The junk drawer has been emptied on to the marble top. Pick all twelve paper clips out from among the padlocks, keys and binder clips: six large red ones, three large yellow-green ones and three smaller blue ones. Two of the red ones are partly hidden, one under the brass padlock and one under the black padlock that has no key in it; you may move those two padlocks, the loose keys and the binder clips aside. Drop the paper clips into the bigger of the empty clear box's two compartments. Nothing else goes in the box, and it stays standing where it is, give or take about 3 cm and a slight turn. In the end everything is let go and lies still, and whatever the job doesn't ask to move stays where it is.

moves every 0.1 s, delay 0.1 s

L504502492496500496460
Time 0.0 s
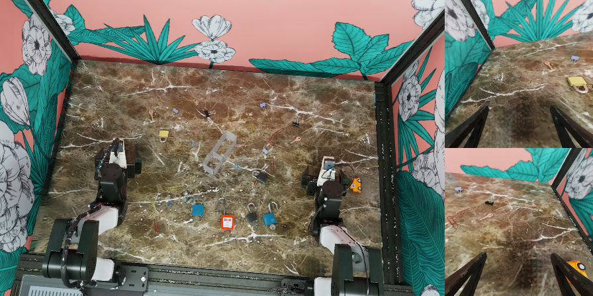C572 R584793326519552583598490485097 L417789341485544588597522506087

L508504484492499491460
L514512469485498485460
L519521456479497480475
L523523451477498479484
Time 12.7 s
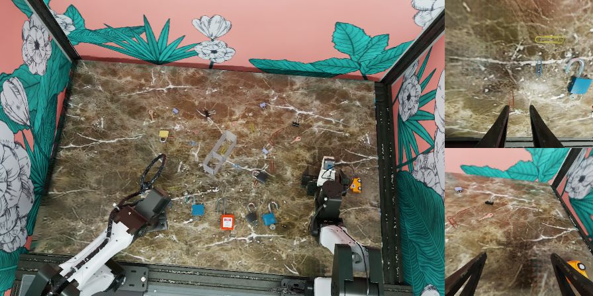C572 R584793326519552583598490485097 L450798284509599514598489515031

hold
L499504500498501501500
L497509500496501503500
L495516496492501505500
L494519494491501507500
L495516494492501506500
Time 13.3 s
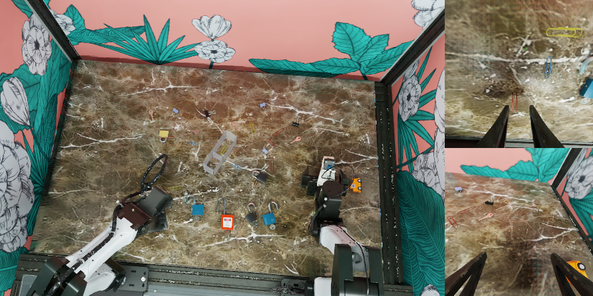C572 R584793326519552583598490485097 L448803282503600505599496517031

L497511496495501504500
L499507499497501502500
L499506499497501502500
L499504500
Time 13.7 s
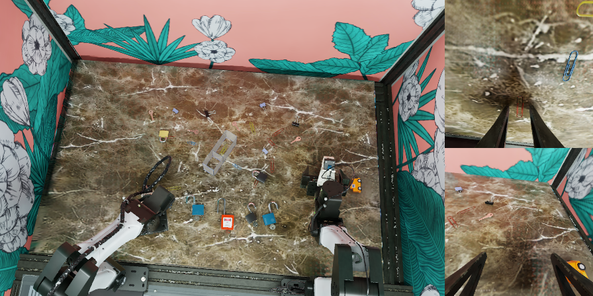C572 R584793326519552583598490485097 L447806280499600499599501517031

L499504500
L499504500
L500504500
L499504500
L499504500
L500504500
L500504500
L499504500
L499504500
L499504500
L499504500
L500504500
L499504500500501500476
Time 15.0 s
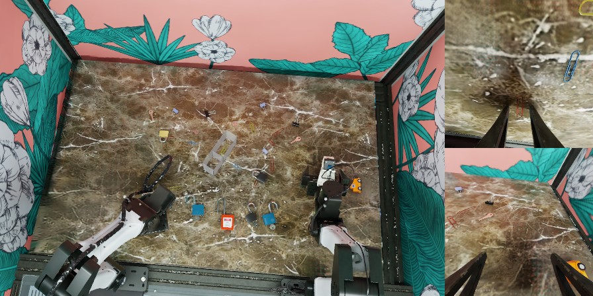C572 R584793326519552583598490485097 L447806281499600498599501517026

L499504500500501500476
L497504499499501501488
L497504498
L497504498
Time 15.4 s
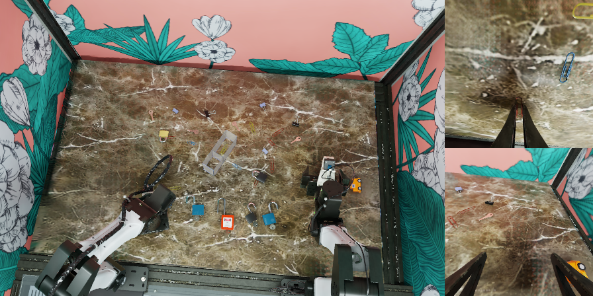C572 R584793326519552583598490485097 L448806281500600499599500516009

L496504498
L499488502507506497500
L502472505515510491500
L518442524525516486500
L533418542531521484500
L543425553523523491500
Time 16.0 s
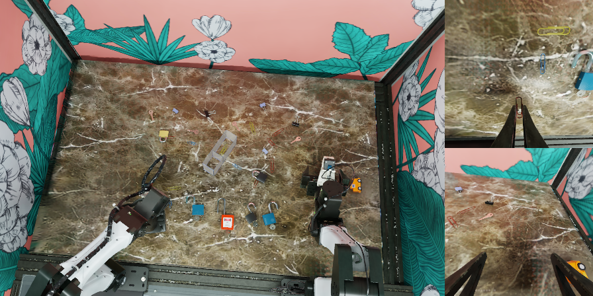C572 R584793326519552583598490485097 L451793286513598518599486505009

L547439555516523497500
L548457554510523503500
L548465552509522504500
L551464555511522503500
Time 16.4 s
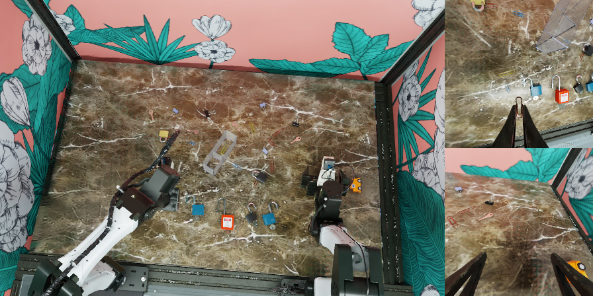C572 R584793326519552583598490485097 L467777305520595526597484483009

L553465557512521502500
L553469559512521502500
L553472559513520502500
L553479557513519502500
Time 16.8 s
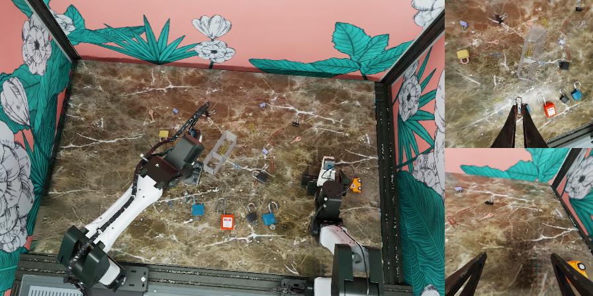C572 R584793326519552583598490485097 L486768328525592531592488462009

L553485555512518502500
L549491551512515501500
L544493547511512500500
L526512526505508503500
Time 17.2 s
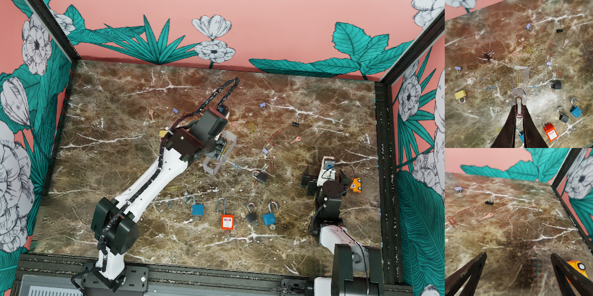C572 R584793326519552583598490485097 L499769343528590534587492451009

L512528509499506506500
L504524498498504505500
L503511499501503503500
L504499500503503501500
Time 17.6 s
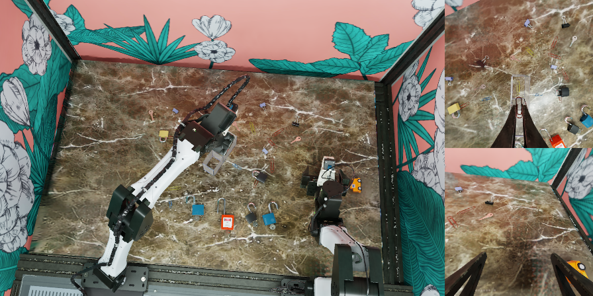C572 R584793326519552583598490485097 L501778345524592529585494448009

L506493502504502500500
L506492502504502499500
L506492503504502499500
L505492503504502499500
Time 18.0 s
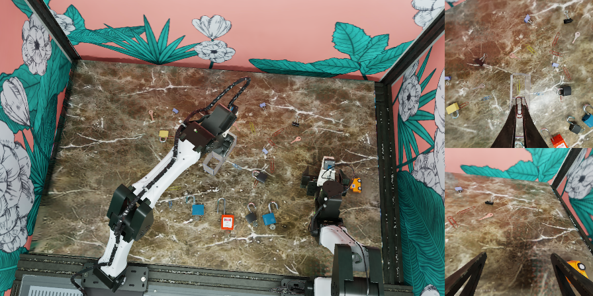C572 R584793326519552583598490485097 L501778344524593529585495447009

L504492504504501499500
L503493504503500499500
L503493503503500498500
L502493503
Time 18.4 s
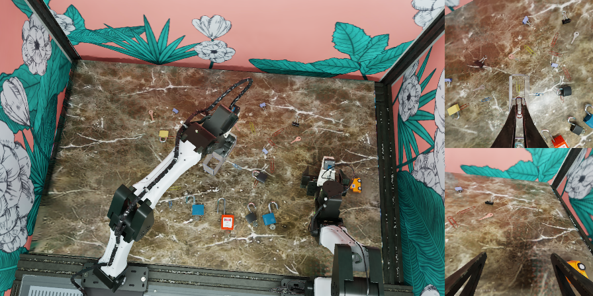C572 R584793326519552583598490485097 L502777345524592531584496446009

L501494502
L500495501
L500496500
L499496499
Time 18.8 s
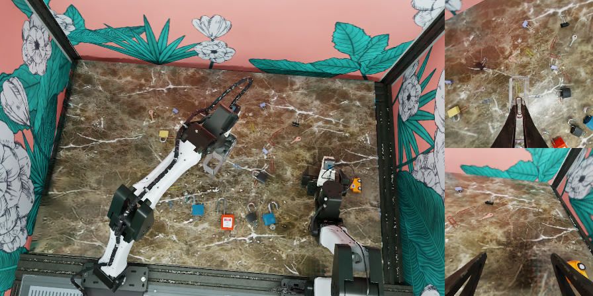C572 R584793326519552583598490485097 L503777345525591532584496446009

L499496499
L499496499
L499497499
hold
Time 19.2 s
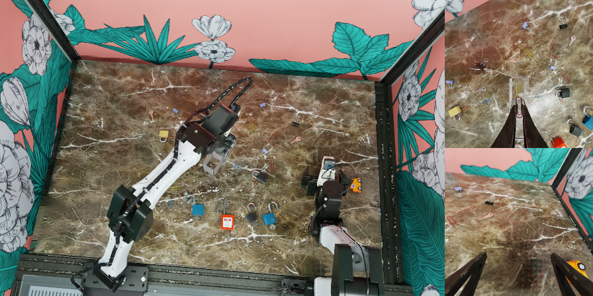C572 R584793326519552583598490485097 L503776345525591533584496446009

L499502499
L499503499
L500502500
L500501500
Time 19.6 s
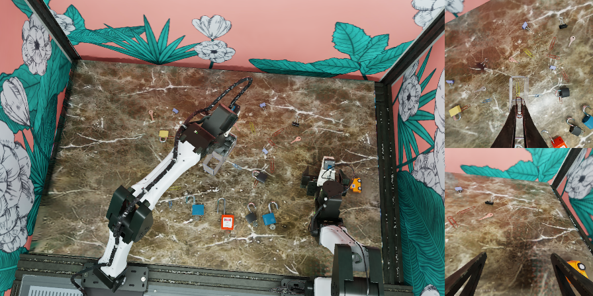C572 R584793326519552583598490485097 L502776345525591533584496446009

hold
hold
L500501500499500500523
L500501500499500500523
L500500500499500500514
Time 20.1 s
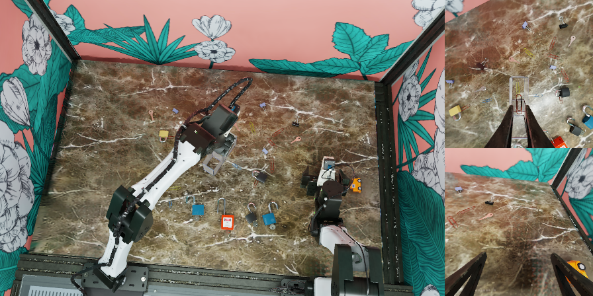C572 R584793326519552583598490485097 L502776345525591533584496446031

hold
hold
hold
L500481501503495494500
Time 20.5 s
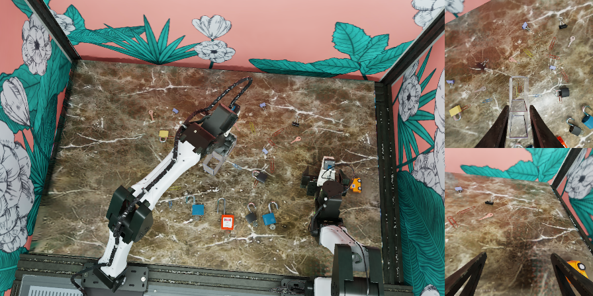C572 R584793326519552583598490485097 L502775345525591533584496446031

L499461501506489488500
L483460486503481485500
L469463472500474483500
L455487458494472486500
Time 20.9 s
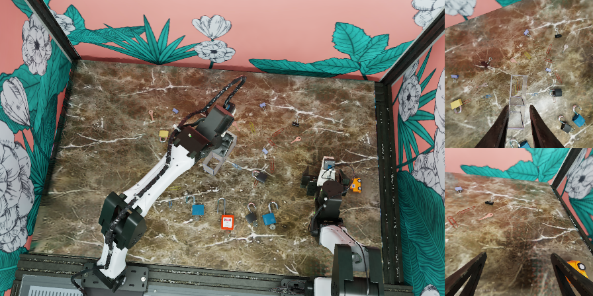C572 R584793326519552583598490485097 L498767340529588537590489457031

L449507454490471489500
L447527454488471492500
L447537454487471494500
L450544455486473496500
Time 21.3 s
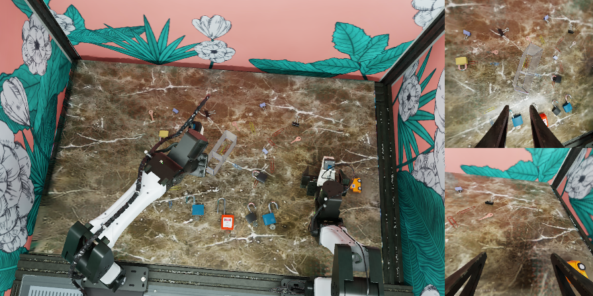C572 R584793326519552583598490485097 L477774319523592532597480488031

L452548456486474498500
L460555462484478502500
L466561466483481506500
L476552474483487508500
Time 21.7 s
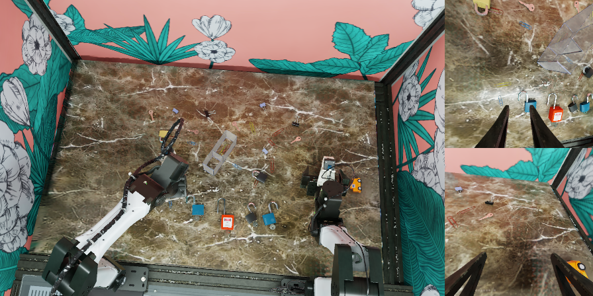C572 R584793326519552583598490485097 L465787307515596523598482509031

L480544477483491509500
L486529485488494507500
L489519487491496505500
L490513489493497504500
